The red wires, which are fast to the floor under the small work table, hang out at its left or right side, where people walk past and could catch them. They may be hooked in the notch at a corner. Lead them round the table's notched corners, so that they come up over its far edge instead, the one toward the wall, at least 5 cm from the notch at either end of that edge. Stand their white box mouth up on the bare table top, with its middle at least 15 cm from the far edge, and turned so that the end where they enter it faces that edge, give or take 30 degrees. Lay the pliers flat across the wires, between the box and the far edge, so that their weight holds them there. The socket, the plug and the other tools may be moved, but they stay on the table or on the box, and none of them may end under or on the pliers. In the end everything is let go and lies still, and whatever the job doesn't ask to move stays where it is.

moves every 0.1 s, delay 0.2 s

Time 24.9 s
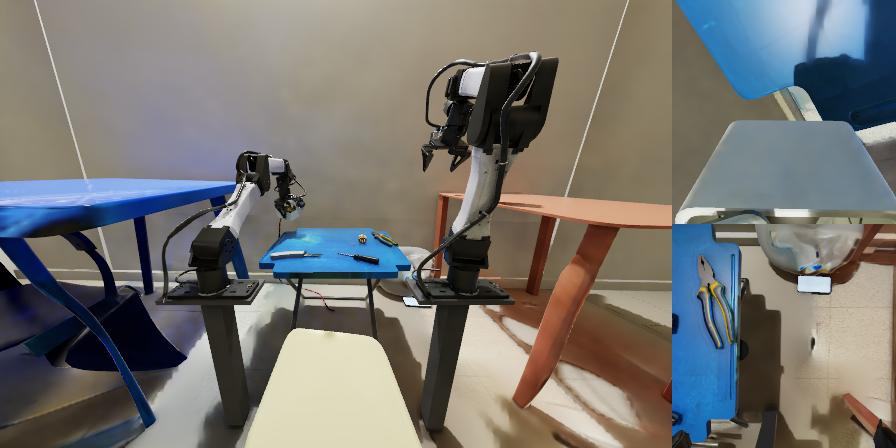C515 R591498423500588547600500502092 L439552495505594533452531418059

L527516528510506503490
L531516523509506503490
L535516520509507502490
L537514518508507502490
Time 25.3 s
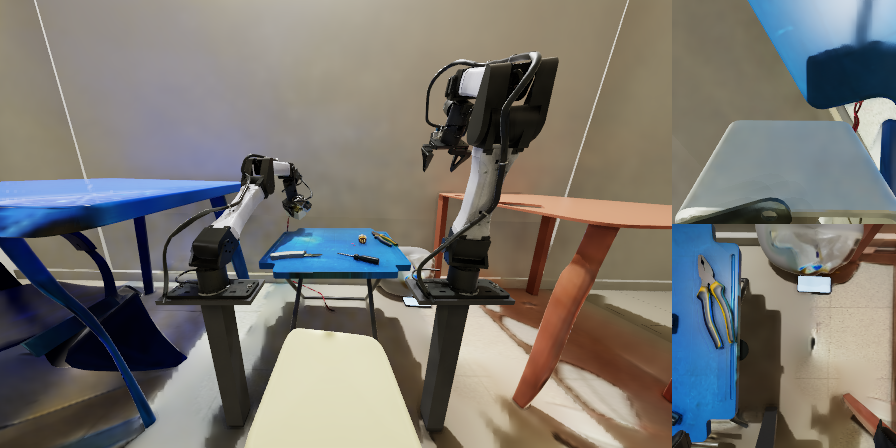C515 R591498423500588547600500502092 L450552506509587548447545428059

L539521507503507503490
L541524502502507503490
L543520502503507502490
L528517500501505503490
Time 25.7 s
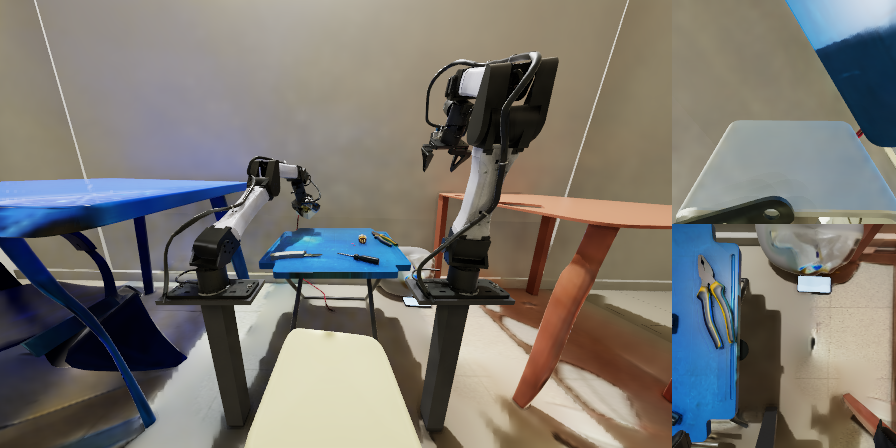C515 R591498423500588547600500502092 L464553509514583554442551437059

L526520493498505503490
L529521491498505503490
L534521488498506503490
L529521488497505504490
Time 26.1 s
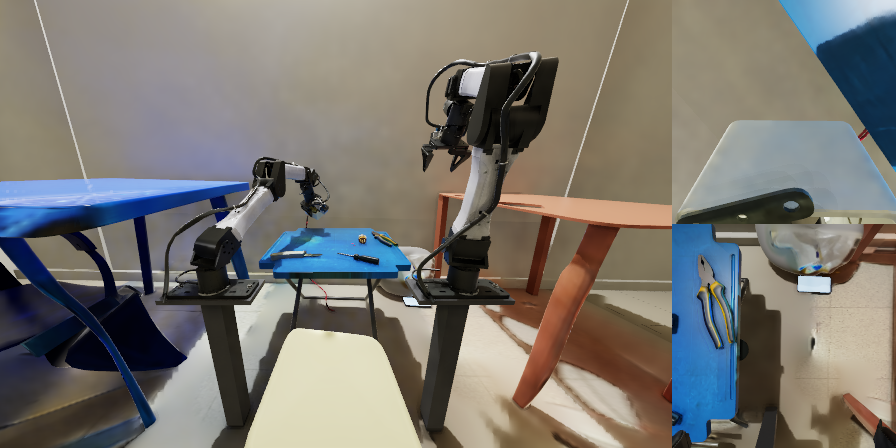C515 R591498423500588547600500502092 L472553507517582555439552441059

L530517485497506504490
L530514483497506504490
L532513481497506504490
L525513484497505503490
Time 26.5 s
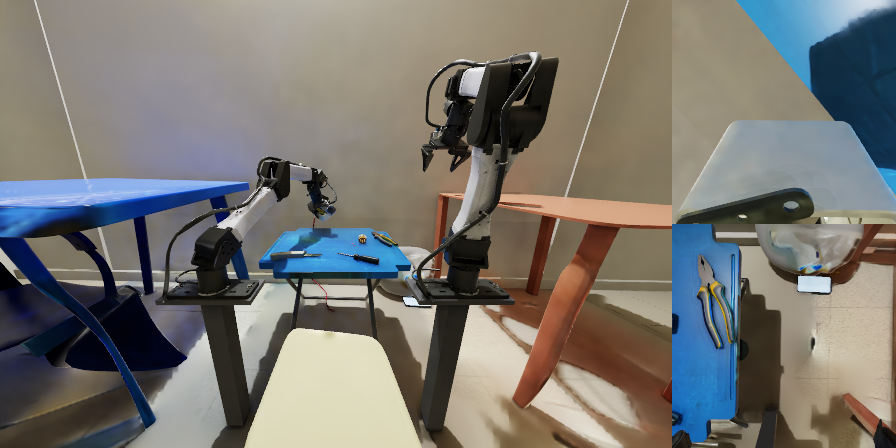C515 R591498423500588547600500502092 L485554502521583551433551445059

L524510479496506504490
L523509474494506505490
L524506470493507505490
L524499467494508505490
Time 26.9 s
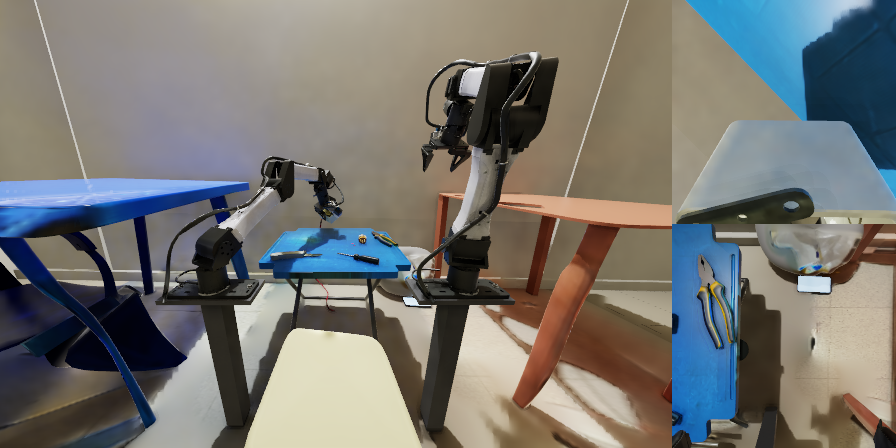C515 R591498423500588547600500502092 L493557493521587544428544446059

L522493465494508505490
L516490465494507505490
L511485463493507505490
L508481461493507505490
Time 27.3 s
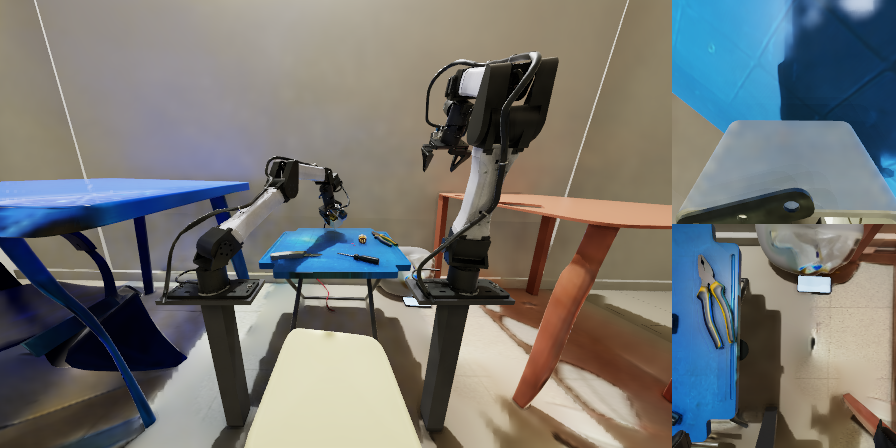C515 R591498423500588547600500502092 L498560481518593531422533447059

L507482458491508506490
L506486472495506504490
L508490473496507503490
L508490469495507503490
